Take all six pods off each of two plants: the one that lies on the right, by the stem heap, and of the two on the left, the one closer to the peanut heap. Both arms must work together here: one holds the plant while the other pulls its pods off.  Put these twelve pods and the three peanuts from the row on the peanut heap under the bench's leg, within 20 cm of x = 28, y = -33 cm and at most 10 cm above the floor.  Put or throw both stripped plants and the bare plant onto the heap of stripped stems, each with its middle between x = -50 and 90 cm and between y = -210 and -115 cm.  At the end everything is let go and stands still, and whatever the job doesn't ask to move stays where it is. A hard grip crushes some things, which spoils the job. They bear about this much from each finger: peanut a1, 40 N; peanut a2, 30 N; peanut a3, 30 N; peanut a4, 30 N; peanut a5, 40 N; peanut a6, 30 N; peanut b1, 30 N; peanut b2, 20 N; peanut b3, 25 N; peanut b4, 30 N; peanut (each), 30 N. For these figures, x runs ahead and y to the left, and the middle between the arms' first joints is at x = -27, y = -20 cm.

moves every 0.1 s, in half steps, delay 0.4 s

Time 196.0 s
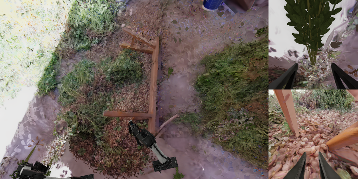C563 R488867343456542580587499549032 L294873247505599512404501529085

R499458492 L505534495
R499454494505500505500 L505534495
R498450496505500507500 L505534495
R496450498505502507500 L505534493
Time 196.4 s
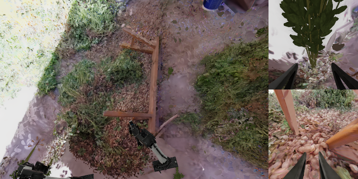C563 R489868342457543579587499549032 L294877247505599512404501529085

R496448498505502507500 L507534493
R497448496505502507500 L507534493
R497454496505502505500 L507530493
R497456494505502505500 L505530493
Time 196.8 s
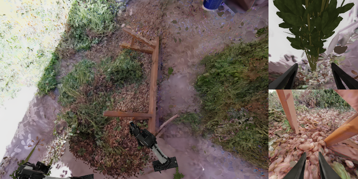C563 R490866341457544579587499549032 L294879247505599512404501529085

R497456494505502505500 L505532493
R499454492505502505500 L505534491500502498500
R499450494505502505500 L507534491
R498452496505502505500 L505530491
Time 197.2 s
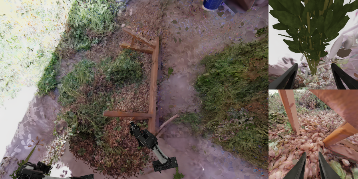C563 R491863340457543579587499549032 L295882247505599512404501529085

R496460498505502505500 L503528492
R496466500505502505500 L501530492
R496472500503504504500 L501534494
R496472500503504504500 L501538494
